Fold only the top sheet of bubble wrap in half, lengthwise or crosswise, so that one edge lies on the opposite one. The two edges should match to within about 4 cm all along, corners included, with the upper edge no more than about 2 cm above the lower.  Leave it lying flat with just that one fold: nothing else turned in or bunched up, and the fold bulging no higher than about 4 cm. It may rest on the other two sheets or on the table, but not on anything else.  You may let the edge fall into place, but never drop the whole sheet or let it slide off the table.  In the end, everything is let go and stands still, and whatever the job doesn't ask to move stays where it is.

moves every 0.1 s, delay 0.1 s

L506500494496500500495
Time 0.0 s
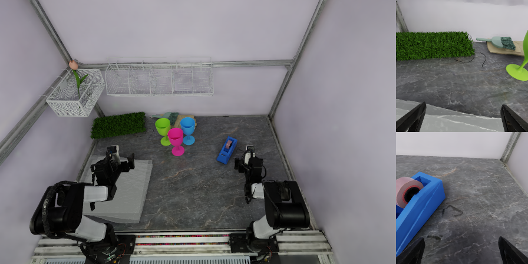C550 R570704379508540591600493494091 L407698377502532595600495500092

L511500487492500500495
L523500473482501501485
L531501462475501502487
L533509454467500502480
L530517450461498503486
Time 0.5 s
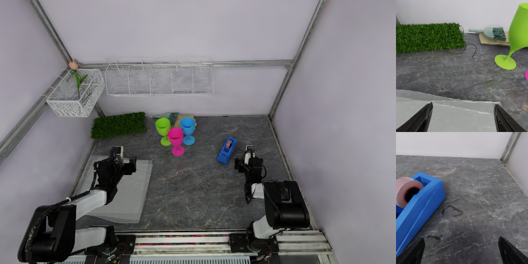C550 R570704379508540591600493494091 L418694369506546588600496495068

L524529446455497504480
L520533442453496505486
L515532441453496506479
L513531441453496506486
L510531443453497506484
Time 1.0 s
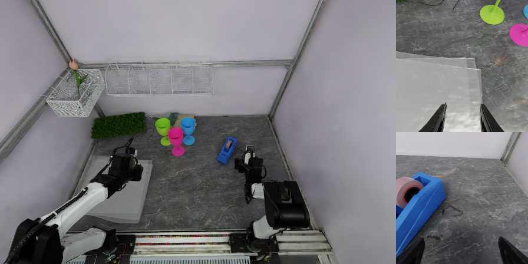C550 R570704379508540591600493494091 L431701353506583555600497494035

L508529445454497506491
L506526450458498505495
L505522455462499504500
L503515463471499503500
L502508472478499501500
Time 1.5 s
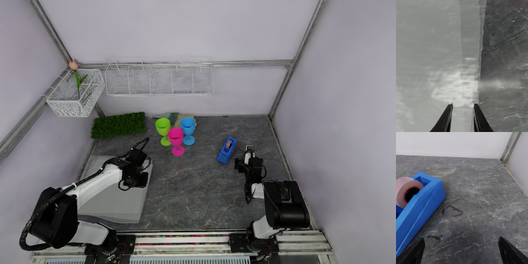C550 R570704379508540591600493494091 L434712340500600510600501497026

L502501481487500500500
L501497487491500500500
L500496490494500500500
L500496492496500501500
L500497493496500501500
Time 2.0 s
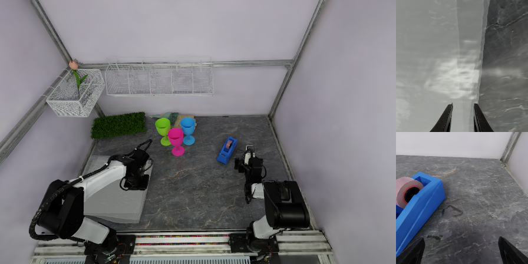C550 R570704379508540591600493494091 L435713337500600502600500497026

L499497494496500501500
L500497495497500501500
L500498496
L500500497
hold
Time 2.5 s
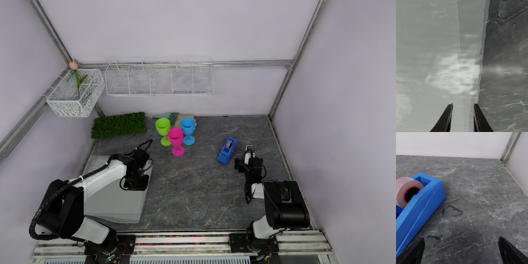C550 R570704379508540591600493494091 L435712335499600499600501496026

hold
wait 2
L503500501
L506501500
L507502500
L507503500501500499500
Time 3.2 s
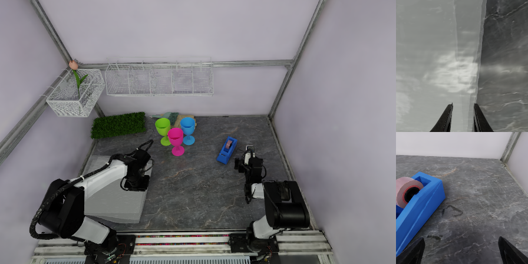C550 R570704379508540591600493494091 L436713334498600498600502496026

L507504502
L506504502
L505507502501500499500
L504509502
L503509502
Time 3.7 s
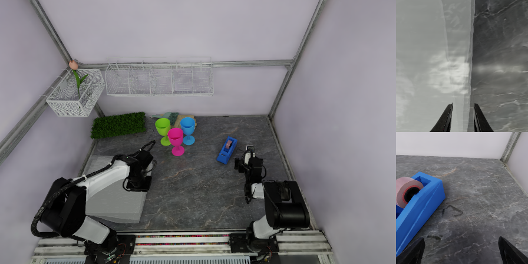C550 R570704379508540591600493494091 L438714335499600498600501496026

L502511501
L500512499
L499513498
L499513497
L499514498
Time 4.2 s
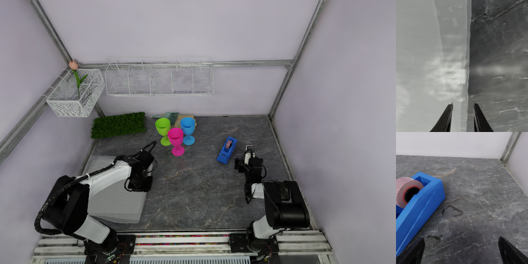C550 R570704379508540591600493494091 L439716335499600499600501496026

L499513498
L499514498
L499513498
L499513498
L500500500
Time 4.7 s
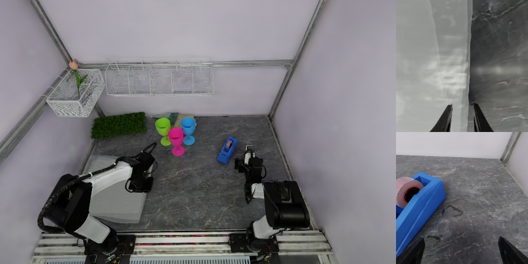C550 R570704379508540591600493494091 L439718335499600499600501496026

L500500500
hold
hold
L500501500501500500474
L500501500501500500474
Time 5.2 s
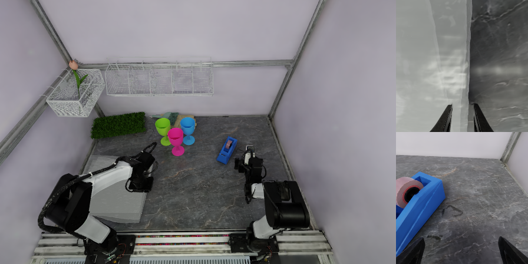C550 R570704379508540591600493494091 L439718335499600499600501496009

L500501500501500500492
L499501500501500500493
L499501500500500500493
L499501500500500500493
hold
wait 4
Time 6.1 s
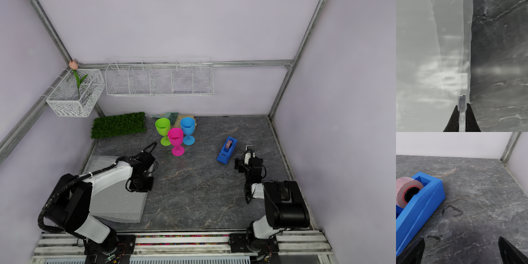C550 R570704379508540591600493494091 L439718336500600499600500496008

hold
L500495499
L500489499498501501493
L502475499497501500493
L504461501496501498493
L509448503495502495493
L511441501494503492493
L512438497493504491493
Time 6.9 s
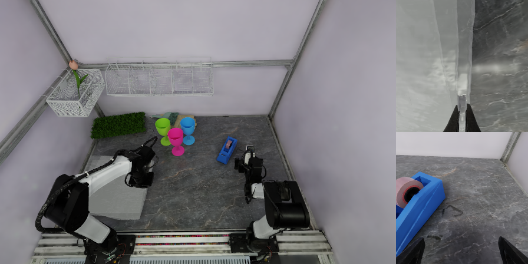C550 R570704379508540591600493494091 L442706339503600497600497494008

L511438494492504490493
L508444491491504492493
L506449489491504493493
L503461488491504496493
L501470488491503497493
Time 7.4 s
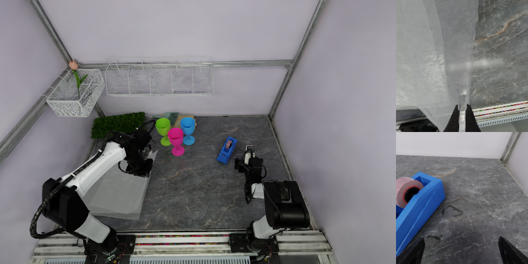C550 R570704379508540591600493494091 L447685341513599494599486490008

L499479489493503499493
L498484491494502499493
L498489493496501499493
L499493495497501499493
L499495496
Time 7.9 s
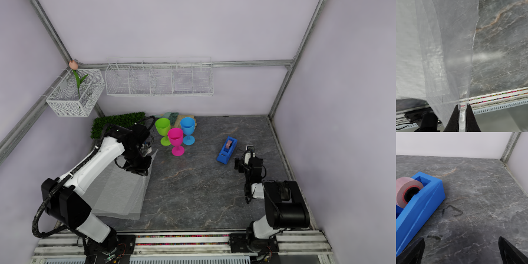C550 R570704379508540591600493494091 L447680339513598489598485489008

L500495498
L500495498
L500495499
L500496499
L500497500
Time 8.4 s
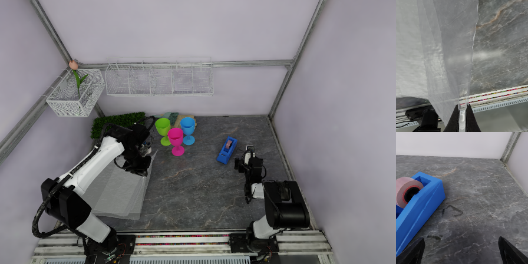C550 R570704379508540591600493494091 L447679338514598488598485489008

hold
hold
hold
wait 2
L494498502502499498493
L488495504503499495493
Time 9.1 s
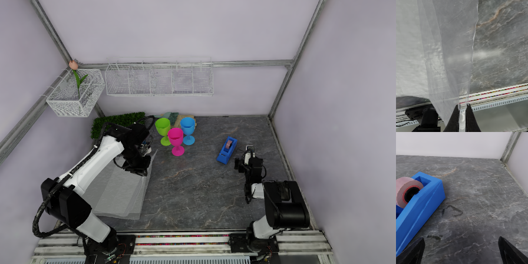C550 R570704379508540591600493494091 L446679338515598487598484489008

L473491507504500490493
L463488509505502486493
L456489508505504484493
L456492505505507483493
L459499504505510484493
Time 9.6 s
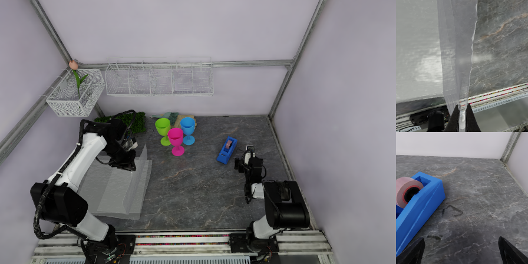C550 R570704379508540591600493494091 L429676344529595492595470495008

L460504506506511484493
L462512508504512485493
L462518511504512486493
L464522511504512488493
L466525510504512490493
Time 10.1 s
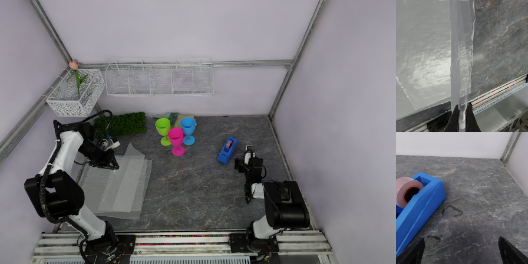C550 R570704379508540591600493494091 L409682348545589492589455489008

L469529509503512492493
L470533509502511493493
L473538508501511496493
L474542508502510498493
L478544507502510502493
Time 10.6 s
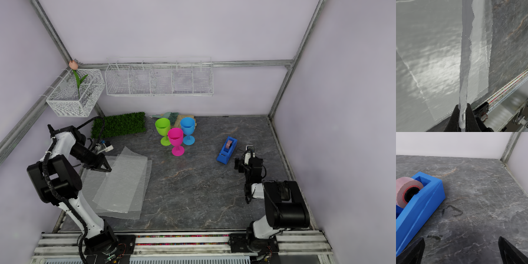C550 R570704379508540591600493494091 L396696351552584486582447482008

L480544506502509504493
L485540504501508506493
L489537501500506506493
L493529498499505505493
L496522498498504504493
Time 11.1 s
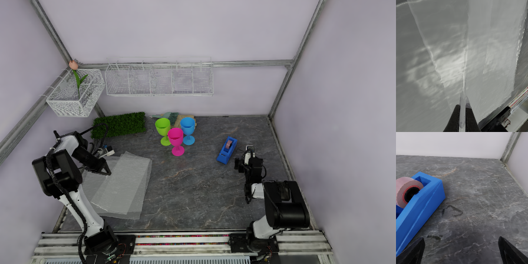C550 R570704379508540591600493494091 L390709353546587484583451475008

L498515497498503502493
L500511496498502501493
L502508495
L503506495
L503506494498502500493
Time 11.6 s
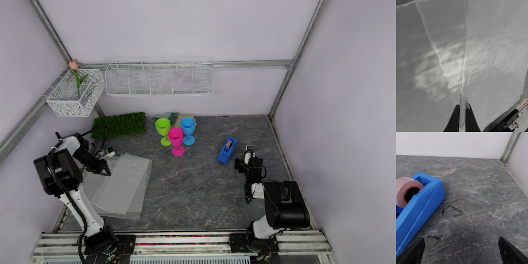C550 R570704379508540591600493494091 L389712354544588484584453473008

L503506494498502500493
L503505495
L502503498
hold
hold
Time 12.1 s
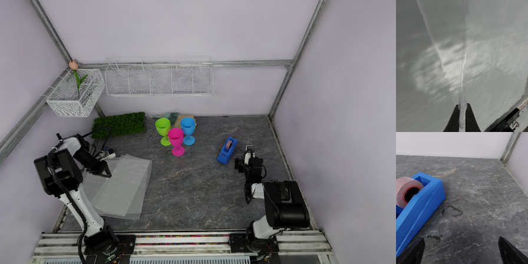C550 R570704379508540591600493494091 L389713352544588482584453473008

L501500499499500500516
L501500499499500500516
L500495500498501500512
L499491500
L497476502500499501500
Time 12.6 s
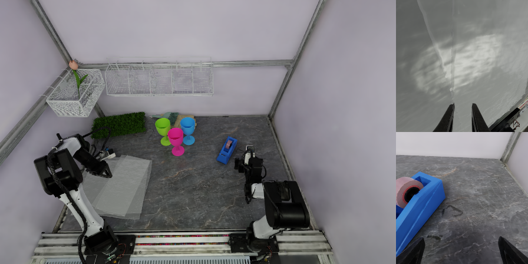C550 R570704379508540591600493494091 L389713352544588481584452473022

L495463503501497503500
L496454504506492509509
L497447504509487514509
L500445503513483519523
L503448505515481521518
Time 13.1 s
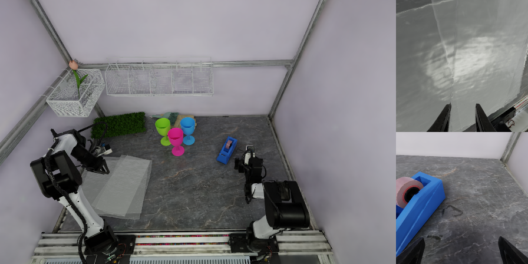C550 R570704379508540591600493494091 L387700354535593490590464477040

L504456506516479521530
L502460510516478521522
L504457513516478521530
L506452515517478521520
L505457513514483516512
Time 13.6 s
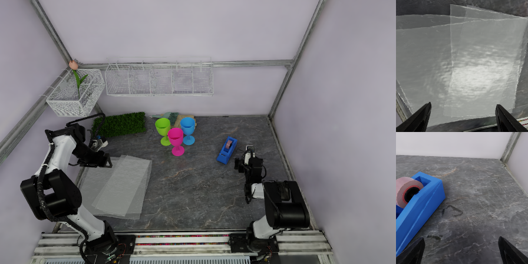C550 R570704379508540591600493494091 L393685355510599510599490492088

L502463510510486510500
L496474508507489506500
L495481507506492504500
L496487504505495503500
L497487504505497502500
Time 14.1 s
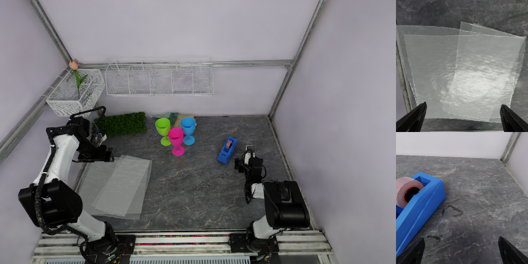C550 R570704379508540591600493494091 L394679356502599515600498501090

L498487505505497502500
L498487505505498502500
L498488505505498502500
L499490503505499501500
L500493501503500501500
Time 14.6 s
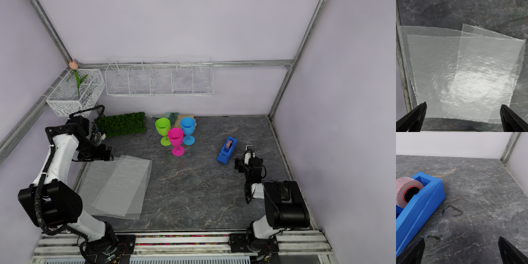C550 R570704379508540591600493494091 L393677357501599517600499503090

L500495501
L500498502
hold
hold
hold
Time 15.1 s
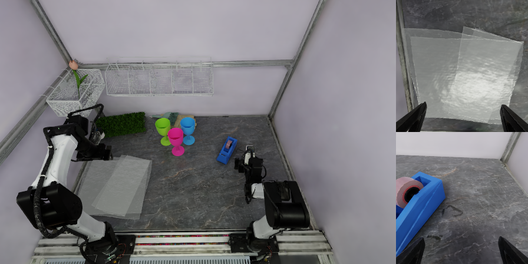C550 R570704379508540591600493494091 L394676357500598519600499503090

hold
hold
hold
hold
hold
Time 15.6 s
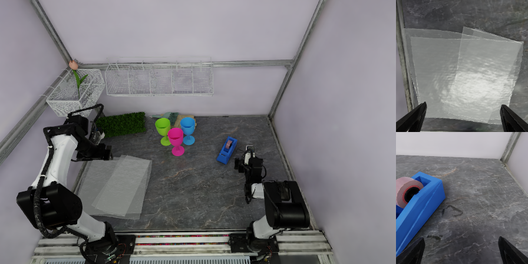C550 R570704379508540591600493494091 L394676357500598519600499503090

hold
hold
hold
hold
hold
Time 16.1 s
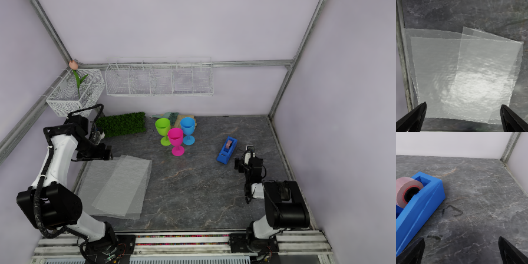C550 R570704379508540591600493494091 L394676357500598519600499503090

done
